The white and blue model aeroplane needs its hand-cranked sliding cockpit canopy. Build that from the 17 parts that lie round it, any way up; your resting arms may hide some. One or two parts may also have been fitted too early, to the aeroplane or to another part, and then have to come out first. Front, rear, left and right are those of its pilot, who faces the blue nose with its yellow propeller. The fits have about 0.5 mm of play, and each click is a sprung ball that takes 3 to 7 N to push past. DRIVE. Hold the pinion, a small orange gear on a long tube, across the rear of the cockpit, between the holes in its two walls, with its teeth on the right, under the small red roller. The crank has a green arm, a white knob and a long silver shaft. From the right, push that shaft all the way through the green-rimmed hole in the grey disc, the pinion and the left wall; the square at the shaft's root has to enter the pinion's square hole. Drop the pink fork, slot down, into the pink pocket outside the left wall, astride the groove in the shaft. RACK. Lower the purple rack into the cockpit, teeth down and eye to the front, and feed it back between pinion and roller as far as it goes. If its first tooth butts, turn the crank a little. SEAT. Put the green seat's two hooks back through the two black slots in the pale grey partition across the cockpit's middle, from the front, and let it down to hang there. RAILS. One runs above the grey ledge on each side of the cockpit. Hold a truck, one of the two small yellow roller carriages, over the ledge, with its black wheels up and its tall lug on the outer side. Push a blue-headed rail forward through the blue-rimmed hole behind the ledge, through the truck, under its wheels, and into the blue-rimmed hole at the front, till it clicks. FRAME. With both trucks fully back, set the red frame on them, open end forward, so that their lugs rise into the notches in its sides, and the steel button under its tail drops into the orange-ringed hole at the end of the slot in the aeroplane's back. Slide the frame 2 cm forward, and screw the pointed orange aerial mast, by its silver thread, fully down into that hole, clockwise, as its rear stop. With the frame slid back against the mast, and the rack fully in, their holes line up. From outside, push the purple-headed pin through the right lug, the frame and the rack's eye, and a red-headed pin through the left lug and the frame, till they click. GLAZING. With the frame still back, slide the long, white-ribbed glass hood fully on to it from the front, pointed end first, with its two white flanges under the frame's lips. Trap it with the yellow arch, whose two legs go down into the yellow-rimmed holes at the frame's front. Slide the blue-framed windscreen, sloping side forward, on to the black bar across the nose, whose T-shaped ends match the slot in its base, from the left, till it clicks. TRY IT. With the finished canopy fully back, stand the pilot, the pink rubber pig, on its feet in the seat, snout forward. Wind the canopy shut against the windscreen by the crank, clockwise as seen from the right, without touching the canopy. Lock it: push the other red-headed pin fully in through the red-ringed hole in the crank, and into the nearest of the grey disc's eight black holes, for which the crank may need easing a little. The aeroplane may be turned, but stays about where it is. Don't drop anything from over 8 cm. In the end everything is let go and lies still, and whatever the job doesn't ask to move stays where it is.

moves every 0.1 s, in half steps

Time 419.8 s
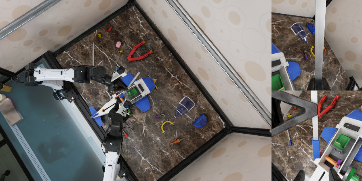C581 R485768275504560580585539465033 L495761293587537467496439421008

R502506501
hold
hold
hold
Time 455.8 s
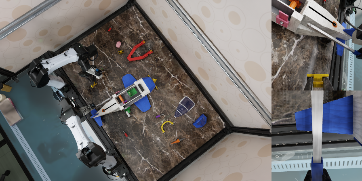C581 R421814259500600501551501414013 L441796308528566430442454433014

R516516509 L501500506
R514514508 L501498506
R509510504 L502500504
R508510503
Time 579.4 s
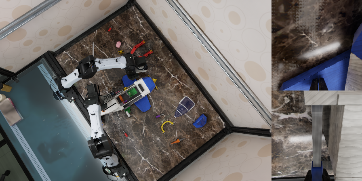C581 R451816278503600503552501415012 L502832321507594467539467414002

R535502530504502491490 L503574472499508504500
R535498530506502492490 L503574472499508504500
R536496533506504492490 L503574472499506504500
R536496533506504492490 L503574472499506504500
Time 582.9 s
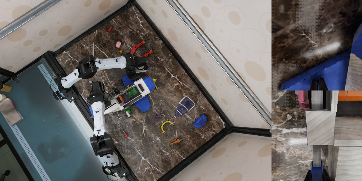C581 R457816281504600503551500414012 L502832321507594467539467414002

R504506508502500497490 L503574472499508504500
R504504505501500498490 L503574472499508504500
R499504502498498499490 L503574472498506506500
R495502497497498500490 L503574472499506504500
R493502495 L503574472499506504500
R490502490495498504490 L503574472499508504500
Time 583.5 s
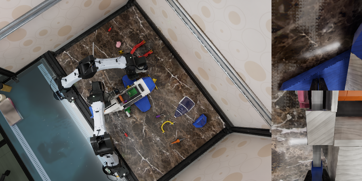C581 R457816281504600503552500414012 L502832321507594467539467414002

R486500485494496505490 L503574472499508504500
R484500484494496505490 L503574472499508504500
R484500484494496505490 L503574472498506506500
R484500484494496505490 L503574472498506506500
R484500484494496505490 L503574472499506504500
R484500484494496505490 L503574472499508504500
R485500487494496505490 L503574472499508504500
R487500488494496505490 L503574472499508504500
R488500489494498505490 L503574472498506506500
R488500489494498505490 L503574472499506504500
R488500489494498505490 L503574472499506504500
R488500489495498507490 L503574472499508504500
R488500489495498507490 L503574472499508504500
R488500489495498507490 L503574472499508504500
R488500489495498507490 L503574472499506504500
R488500489495498507490 L503574472499506504500
R500500500500500500490 L503574472498506506500
L503574472499508504500
L503574472499508504500
L503574472499506504500
L501556478499506504500
L500536486499506504500
L500494497499506504500
L497452510
L499406509
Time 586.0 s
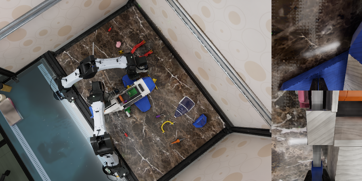C581 R457816281504600502552500415012 L503830321506594467539467414002

L495364507
L487384501
L478424496498502506500
L467470494497502510500
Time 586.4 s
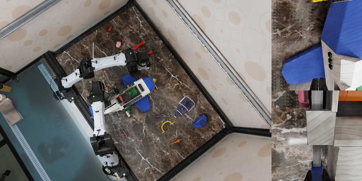C581 R457816281504600502552500415012 L504815321507594467537467413002

L475482497497502508500
L487482501
L492480501
L494480501
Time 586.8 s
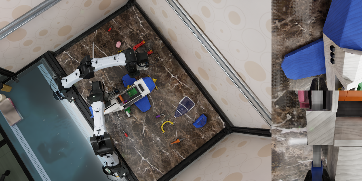C581 R457816281504600502552500415012 L503815321505594466538467414002

L497480500
L497480500
L499480502
L499480502
L499480502
L499482502
L499482502
L499480502
L499480502
L499480502
L499480502
L499480502
L499480502
L499482502
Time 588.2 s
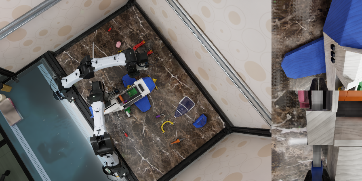C581 R457816281504600502552500415012 L502815321504594466538467414002

L500482503
L500482503
L502484501
L500484503
L502484501
L502484501
L502484501
L500484503
L497492505
L491502509501498496500
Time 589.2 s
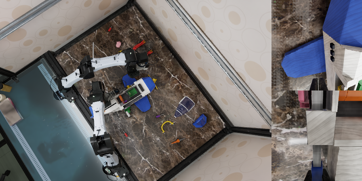C581 R457816281504600502552500415012 L502815321503594466538467413002

L480522518500496493500
L474534526500494490500
L484536533502492484500
L499536532502492480500
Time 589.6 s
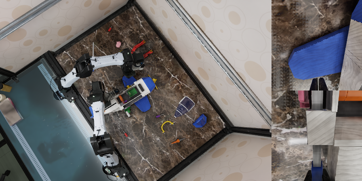C581 R457816281504600502552500415012 L494824323501594465542468415002

L514530522504496478500
L521524512504498481500
L524510507503500482500
L523502506502500484500
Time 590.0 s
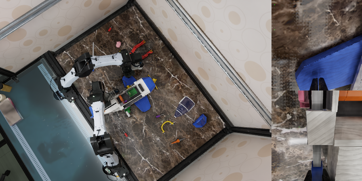C581 R457816281504600502552500415012 L495830325505594466542467415002

L515496503501500488500
L510494503499500492500
L506490502499500492500
L504490501499500494500
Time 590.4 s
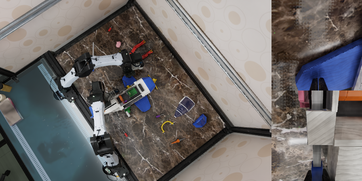C581 R457816281504600502552500415012 L496830325507594467541467415002

L504490501499500494500
L504490501499500494500
L504490501499500494500
L504490501
L504490501
L504490501499500494500
L504490501
L503490500
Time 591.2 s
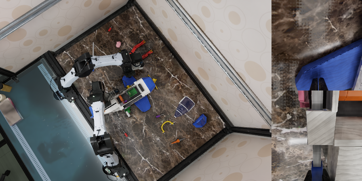C581 R457816281504600502552500415012 L496830325508594467540467415002

L502490501
L502490501
L500492500
L500492500
L500492500
L502490501
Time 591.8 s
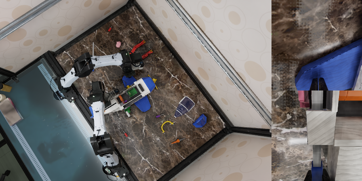C581 R457816281504600502552500415012 L496830325508594467540466415002

L502490501
L502492501
L502494501
L500494500
L500494500
L500496500
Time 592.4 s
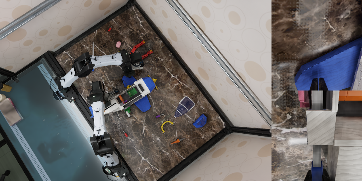C581 R457816281504600502552500415012 L496830325509594467540466415002

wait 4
L501502498
hold
hold
hold
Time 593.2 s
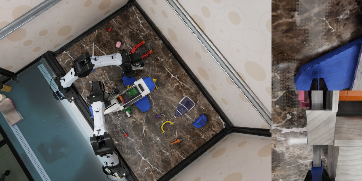C581 R457816281504600502552500415012 L496830325509594466540466415002

L503524492
L503530490
L504532488
L505528489
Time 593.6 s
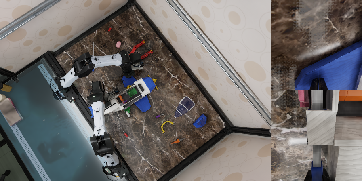C581 R457816281504600502552500415012 L496832325509594466540466415002

L505530489
L504534488
L505540486
L506546485
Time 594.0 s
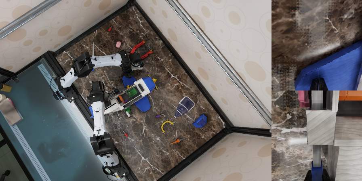C581 R457816281504600502552500415012 L496832325510594467540465415002

L506546485
L504550484
L506554482
L507558480
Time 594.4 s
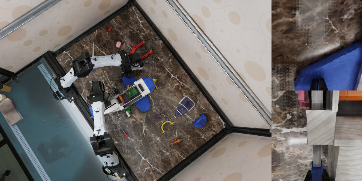C581 R457816281504600502552500415012 L496832325511594467540465415002

L507562480
L506566477
L507568476
L507572476
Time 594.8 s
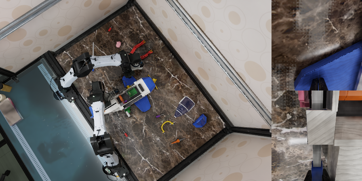C581 R457816281504600502552500415012 L496832325511594467541465416002

L507576476
L509578474
L507580473499504504500
L508582471499504504500
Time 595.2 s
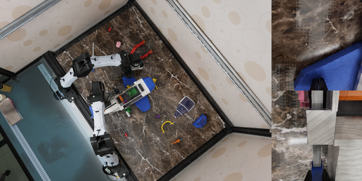C581 R457816281504600502552500415012 L496832325512594467541465416002

R504498505 L508584471498504506500
R510496510503500502490 L508584471498504506500
R516494516 L508584471498504506500
R519492521506502502490 L507584473500504507500
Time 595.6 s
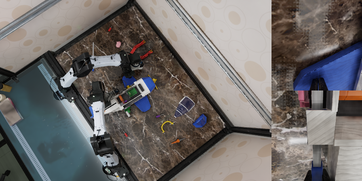C581 R457816281503600502552500414012 L496832325513593467541464416002

R518492520506500502490 L505584472500504507500
R521494525508500499490 L504584474500504507500
R526492529511500495490 L504584474500504507500
R527492531510502493490 L504584474500504507500
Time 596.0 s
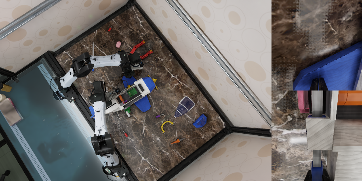C581 R458816282502600502552501414012 L496832325513593467541464416002

R531494532510502493490 L504584474500504507500
R534494534511502491490 L504584474500504507500
R536494533511502491490 L504584474500504507500
R534496532511502491490 L504584474499504509500
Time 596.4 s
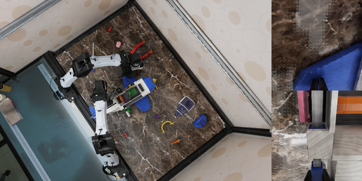C581 R460816283502600503551502414012 L496832325513593467541464416002

R533498533510502490490 L504584474499504509500
R533500533510502490490 L504584474499504509500
R533500533510502490490 L504584474500504507500
R533500533511502491490 L504584474500504507500
